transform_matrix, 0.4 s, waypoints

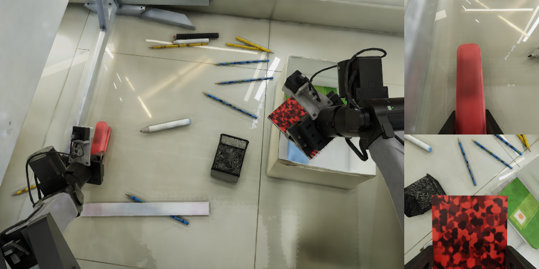R 396 -138 204, 34 27 -90, 69 -72 5, 80. L 356 361 28, 73 -8 -68, -10 -99 1, 30. Camera 105 64 845, 37 2 -93, 6 -100 0
right matrix: 0.636 0.695 0.336 0.396 0.643 -0.718 0.266 -0.138 0.426 0.047 -0.904 0.204; gripper: 0.080
left matrix: 0.676 -0.101 0.730 0.356 -0.059 -0.995 -0.083 0.361 0.734 0.013 -0.678 0.028; gripper: 0.030

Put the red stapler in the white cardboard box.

right matrix: 0.686 0.638 0.350 0.492 0.576 -0.770 0.274 -0.219 0.444 0.014 -0.896 0.165; gripper: 0.040
left matrix: 0.677 -0.100 0.729 0.356 -0.058 -0.995 -0.082 0.362 0.734 0.014 -0.679 0.028; gripper: 0.000
